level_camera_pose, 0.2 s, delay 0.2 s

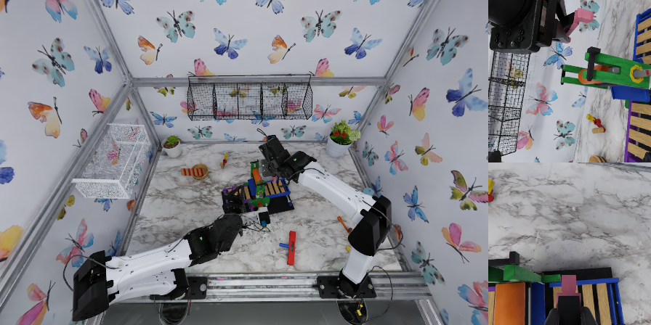R 109 652 516, -7 74 67, 99 -3 14, 15. L -2 641 357, 34 23 91, 20 93 -30, 94. Camera 881, 0 78 63, 100 0 0
R527663379493574567599497514015 L500660339534523591520593470094

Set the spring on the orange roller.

R517656376486571569598501519000 L500660339534523591520593470095
